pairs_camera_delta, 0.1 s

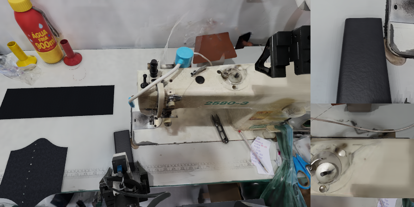R 237 -71 328, -4 1 100, 100 -5 4, 92. L -87 184 511, -19 -46 87, 98 -16 14, 73. Camera 552, 4 -48 -88

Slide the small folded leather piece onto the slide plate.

R: position x=+0 y=+0 z=+0 | L: position x=+0 y=+0 z=+1 rotation rx=-0.7 ry=-0.2 rz=+0.1 grip=-42
